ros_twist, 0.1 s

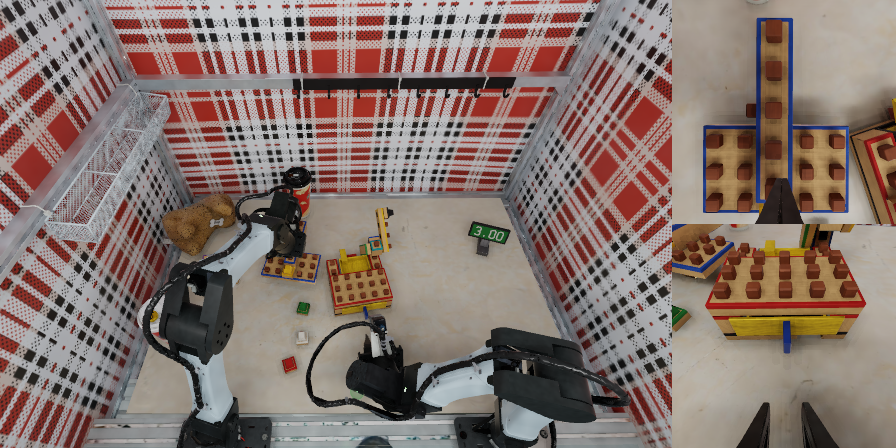R 205 -31 56, 86 14 -50, 16 -99 -1, 23. L 441 181 115, 43 -10 -90, -19 -98 2, 0. Camera -122 57 899, 64 0 -77, -1 -100 -1

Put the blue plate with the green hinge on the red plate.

right_twist: {linear: {x: 0.000, y: -0.005, z: 0.001}, angular: {x: 0.00, y: 0.00, z: 0.00}}
right_gripper: {position: 0.024}
left_twist: {linear: {x: -0.001, y: 0.002, z: -0.024}, angular: {x: 0.00, y: 0.01, z: -0.02}}
left_gripper: {position: 0.000}
